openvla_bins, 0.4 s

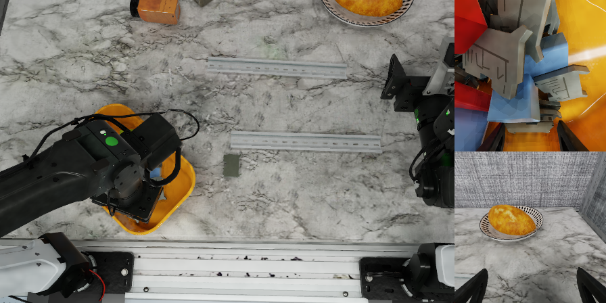R 346 -160 665, 6 -88 47, 100 3 -7, 92. L -174 95 688, -10 37 92, 94 35 -3, 54. Camera 712, -5 -30 -95

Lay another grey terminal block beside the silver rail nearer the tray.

128 128 128 128 128 128 255 128 128 126 128 128 128 102
